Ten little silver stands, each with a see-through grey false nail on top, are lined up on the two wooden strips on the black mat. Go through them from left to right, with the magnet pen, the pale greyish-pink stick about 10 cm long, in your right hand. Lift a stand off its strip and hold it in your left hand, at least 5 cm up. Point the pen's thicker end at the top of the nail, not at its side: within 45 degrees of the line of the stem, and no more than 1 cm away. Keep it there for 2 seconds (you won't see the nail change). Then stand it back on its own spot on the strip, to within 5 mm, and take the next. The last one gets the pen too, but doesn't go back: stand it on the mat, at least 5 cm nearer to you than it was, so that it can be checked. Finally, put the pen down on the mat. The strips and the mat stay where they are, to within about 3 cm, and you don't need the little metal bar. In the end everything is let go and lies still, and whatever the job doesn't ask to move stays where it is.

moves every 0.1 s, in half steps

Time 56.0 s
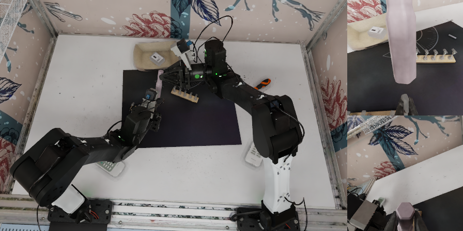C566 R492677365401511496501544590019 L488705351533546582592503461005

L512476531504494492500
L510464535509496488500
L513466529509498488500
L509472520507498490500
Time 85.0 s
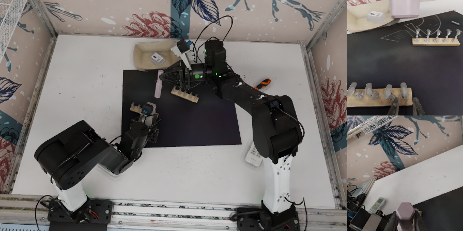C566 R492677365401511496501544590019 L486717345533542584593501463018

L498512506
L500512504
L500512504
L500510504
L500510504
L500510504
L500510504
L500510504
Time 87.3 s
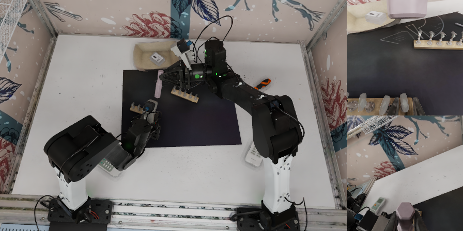C566 R492677365401511496501544590019 L487718348533542585593500464018

L498504500
L498506500
hold
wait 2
L498502500500500502488
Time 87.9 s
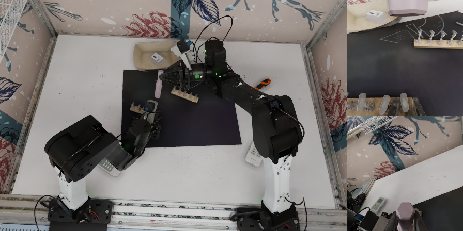C566 R492677365401511496501544590019 L487719348533542585593500464014

L498502500500500502488
L498500500500500502495
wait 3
L498502500500500502507
hold
L500474500502500500500
L500450500504500498500
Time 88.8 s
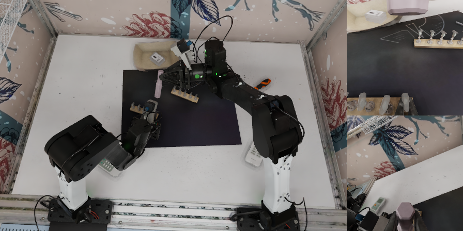C566 R492677365401511496501544590019 L487718348533542585593500464005

L496410498500500500500
L494382496498500502500
L497428510489500509500
L499502520481502519500
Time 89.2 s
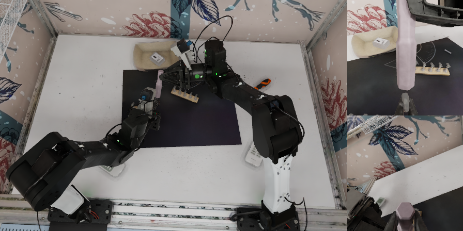C566 R492677365401511496501544590019 L488698352534536587594497465005

L505544522481502519500
L509536518489504511500
L515502513
L517482515504504496500
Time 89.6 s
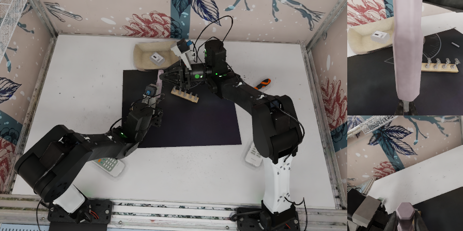C566 R492677365401511496501543590019 L489703355532542585594500465005

L512488509
L506496504
L502502500500502502500
L500502500
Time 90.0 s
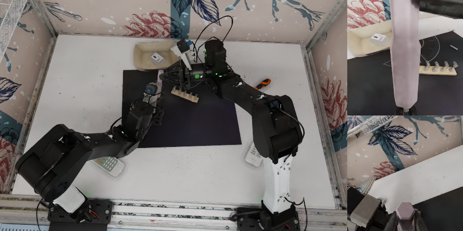C566 R492677365401511496501543590019 L490702355532542585593500464005

hold
hold
hold
hold
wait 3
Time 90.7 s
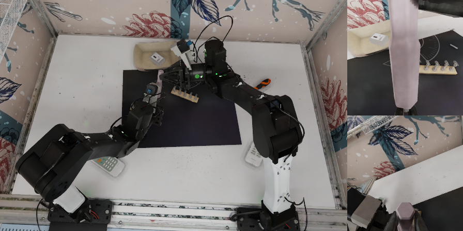C566 R492677365401511496501543590019 L490702355533542585593500464005

hold
hold
hold
hold
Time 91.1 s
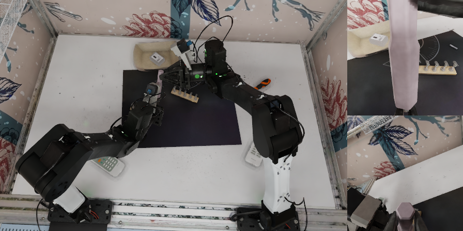C566 R492677365401511496501543590019 L490702355533542585593500464005

hold
hold
hold
hold
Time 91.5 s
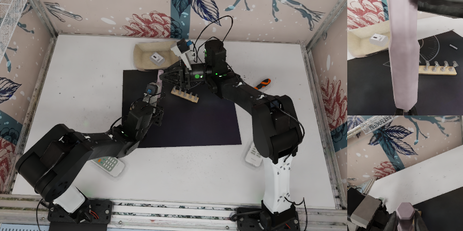C566 R492677365401511496501543590019 L490702355533542585593500464005

hold
hold
hold
hold
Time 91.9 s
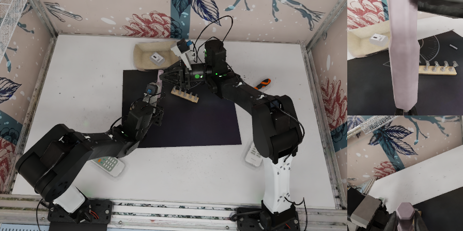C566 R492677365401511496501544590019 L490702355533542585593500464005

hold
hold
hold
hold
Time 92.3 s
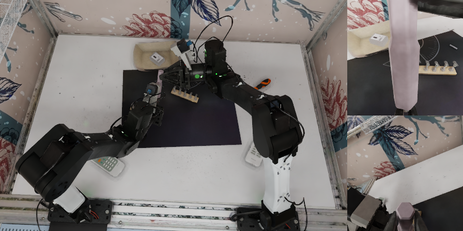C566 R492677365401511496501544590019 L490702355533542585593500464005

hold
L493504482
L486508465502498502500
L475514441
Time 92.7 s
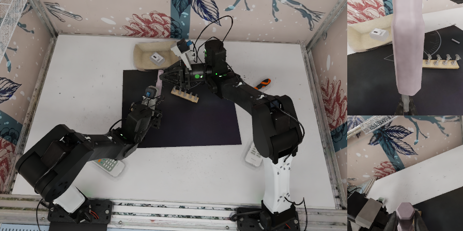C566 R492677365401511496501544590019 L488706352532544584593502464005

L470504428504496498500
L482512459506496494500
L496532496504496492500
L509538524504496492500
